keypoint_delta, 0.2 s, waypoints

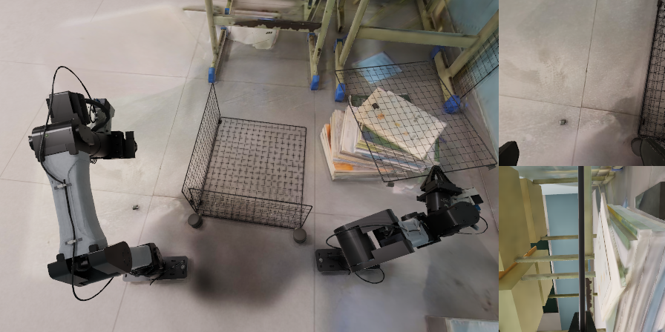R 550 719 362, 24 1 97, -4 100 0, 3. L -356 642 388, -2 89 46, 100 -1 6, 92. Camera 960, 0 89 46, 100 0 0

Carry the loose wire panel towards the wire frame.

R501489500498499500499490500 L500500500
